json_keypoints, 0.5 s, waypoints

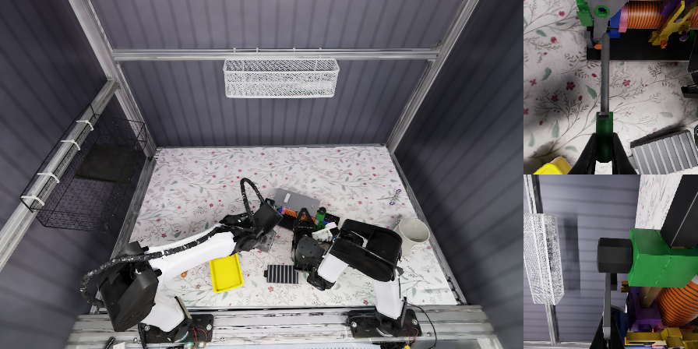R 324 -94 115, 99 -15 -1, -2 -5 -100, 4. L 244 53 108, 45 -20 -87, -42 -91 -1, 15. Camera -123 62 872, 63 -1 -78, -2 -100 0
{"right": {"points": [205.1, -76.1, 116.6, 324.0, -93.2, 126.8, 323.5, -94.4, 102.9]}, "left": {"points": [190.0, 77.8, 212.7, 236.1, 37.6, 108.0, 250.9, 69.1, 108.2]}}

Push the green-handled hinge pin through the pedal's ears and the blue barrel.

{"right": {"points": [205.1, -76.1, 116.6, 324.0, -93.3, 124.9, 323.6, -94.3, 104.9]}, "left": {"points": [204.2, 72.8, 213.3, 254.5, 39.0, 109.2, 262.8, 57.2, 109.3]}}
